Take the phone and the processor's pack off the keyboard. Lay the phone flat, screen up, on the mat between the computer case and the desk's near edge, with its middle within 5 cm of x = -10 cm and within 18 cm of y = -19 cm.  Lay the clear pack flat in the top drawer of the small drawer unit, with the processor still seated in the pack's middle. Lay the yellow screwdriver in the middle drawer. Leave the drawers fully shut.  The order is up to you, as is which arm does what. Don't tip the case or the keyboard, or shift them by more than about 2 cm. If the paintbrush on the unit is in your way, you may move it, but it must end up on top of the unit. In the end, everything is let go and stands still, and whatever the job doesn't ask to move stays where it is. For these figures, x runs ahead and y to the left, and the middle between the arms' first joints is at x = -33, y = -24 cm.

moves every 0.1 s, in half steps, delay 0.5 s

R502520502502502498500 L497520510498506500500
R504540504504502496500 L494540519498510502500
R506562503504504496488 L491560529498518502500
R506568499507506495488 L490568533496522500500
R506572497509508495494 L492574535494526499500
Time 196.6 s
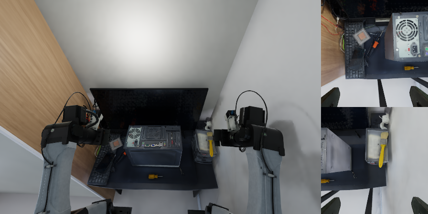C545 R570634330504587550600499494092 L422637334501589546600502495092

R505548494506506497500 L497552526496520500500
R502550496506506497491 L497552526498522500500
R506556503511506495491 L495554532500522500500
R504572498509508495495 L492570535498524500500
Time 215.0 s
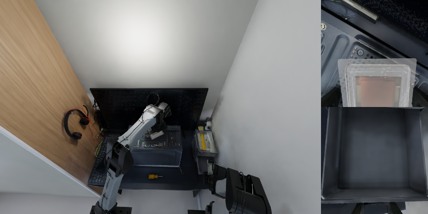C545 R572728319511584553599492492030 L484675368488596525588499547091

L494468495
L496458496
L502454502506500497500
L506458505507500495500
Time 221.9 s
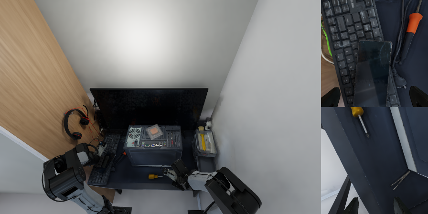C545 R517726312482595527537481591046 L393722343508590543596505472091

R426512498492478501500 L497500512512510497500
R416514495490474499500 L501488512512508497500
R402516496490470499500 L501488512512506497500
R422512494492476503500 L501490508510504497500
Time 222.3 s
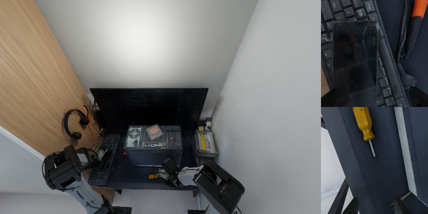C545 R505727315480595525527481594046 L392732340512591541594503466091

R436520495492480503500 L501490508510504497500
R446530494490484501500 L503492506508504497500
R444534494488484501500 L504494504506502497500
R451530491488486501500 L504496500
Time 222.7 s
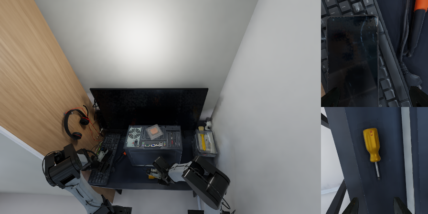C545 R494728316480596521516482597046 L391734340513590541593503463091

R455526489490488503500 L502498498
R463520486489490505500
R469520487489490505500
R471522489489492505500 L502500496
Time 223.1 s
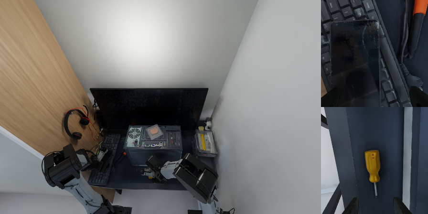C545 R486730319480596520509481598046 L391733341515589544592504462091

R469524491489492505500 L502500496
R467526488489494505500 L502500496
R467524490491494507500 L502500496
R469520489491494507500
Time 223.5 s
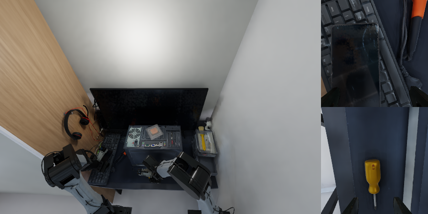C545 R482733320480596519506482598046 L391733342516588545592503462091

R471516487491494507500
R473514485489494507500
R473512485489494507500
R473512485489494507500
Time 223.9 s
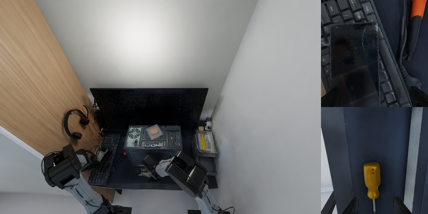C545 R481735320481596518505482598046 L391733341516588545592503462091

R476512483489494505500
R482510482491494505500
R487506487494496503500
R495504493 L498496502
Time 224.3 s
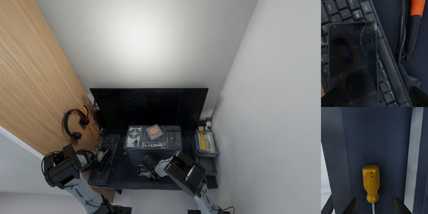C545 R480736321481596518505482598046 L391733341516588545592503462091

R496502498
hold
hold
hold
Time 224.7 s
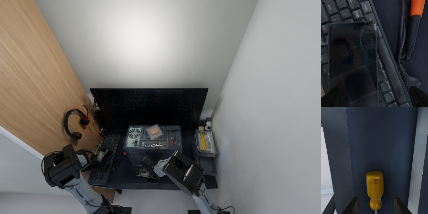C545 R478737320479597515503485599046 L392733341516588545592503462091

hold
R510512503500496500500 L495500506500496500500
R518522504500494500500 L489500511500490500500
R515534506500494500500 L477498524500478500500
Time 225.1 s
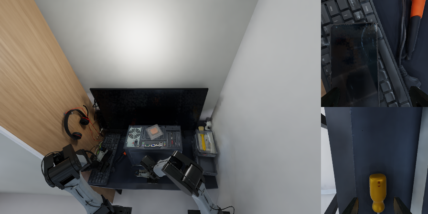C545 R477737319478597514503487599046 L391733341515588545592503462091

R514544501 L468498535500468498500
R518546504496500496500 L468498535500470498500
R513540509 L472500533502474498500
R506520515 L486506523500484498500
R502504516 L493510513498490496500
R503498512 L497510512498494498500
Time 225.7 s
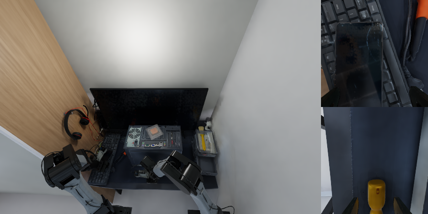C545 R476740319475596514499485599046 L389733342512588546594504467091

R505498513 L497510512
R505498513 L497510512
R505498511 L497510510
R505498509500502500494 L497510508
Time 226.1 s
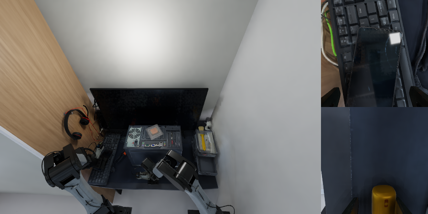C545 R477746319478597512498487599046 L386731345506587548598505479091

R504498504500500500494 L500510504
R502498502500500500488 L502506502
R500498500500500500488
R500498500500500500488
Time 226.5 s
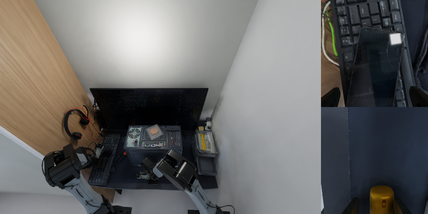C545 R477746320477597512498487599046 L385731346506587548598504481091

R500498500500500500488
R500500500500500500488
R500500500500500500494
R500498500500500500494
